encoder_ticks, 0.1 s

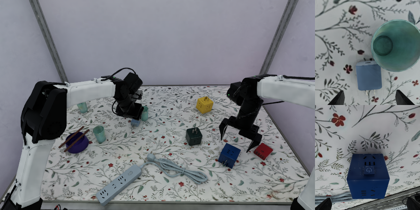R joints 19 104 79 -75 -12 53, 265 -274 90, -21 14 -97, -58 -82 0, 94. L joints -33 127 105 -49 -4 -14, 435 137 59, 31 -11 -94, -32 -95 1, 64. Camera -162 1 650, 76 3 -65, 2 -100 -2
2259,3230,2949,1197,1909,2647,94,1674,3499,3248,1489,1998,1894,64

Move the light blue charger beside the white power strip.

2259,3230,2949,1197,1909,2647,94,1671,3529,3246,1518,1983,1850,65
